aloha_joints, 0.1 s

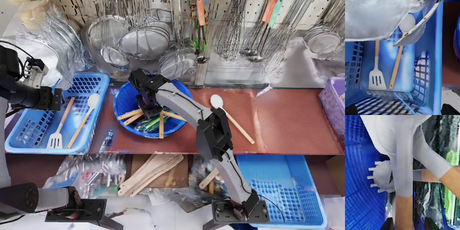R joints 45 133 128 -63 5 101, 387 65 113, 31 20 -93, -78 -51 -37, 36. L joints 13 76 99 -84 6 12, 276 359 306, 48 2 -87, 0 -100 -3, 92. Camera -119 -38 825, 56 -1 -83, 1 -100 2
[0.222, 1.329, 1.735, -1.463, 0.098, 0.203, 1.00, 0.794, 2.328, 2.238, -1.106, 0.092, 1.759, 0.39]

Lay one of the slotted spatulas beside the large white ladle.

[0.222, 1.329, 1.735, -1.463, 0.098, 0.203, 1.00, 0.793, 2.345, 2.280, -1.128, 0.093, 1.758, 0.00]
